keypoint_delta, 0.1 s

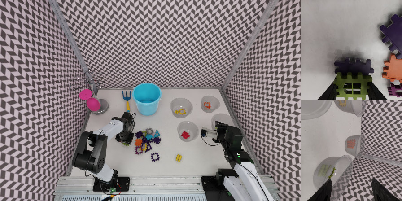R 391 736 381, 7 48 87, 3 -88 48, 63. L -171 864 341, 0 100 -2, 97 0 -25, 48. Camera 892, -1 78 63, 100 1 0

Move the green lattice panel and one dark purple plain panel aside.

R500500500500504498500496502 L497509497479501504510499497
